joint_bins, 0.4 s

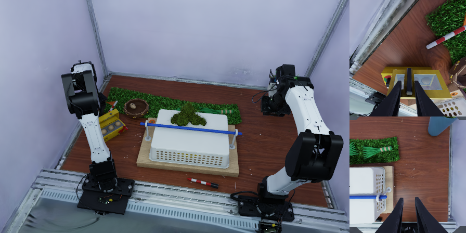R joints 2 74 76 -66 0 2, 292 -294 225, 43 0 -90, 0 -100 0, 26. L joints 25 107 84 -70 0 -25, 299 446 95, -3 -4 -100, 77 -64 0, 28. Camera -440 -13 882, 70 9 -71, 15 -99 1

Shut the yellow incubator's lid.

128 128 128 128 128 128 72 128 128 128 128 128 128 76
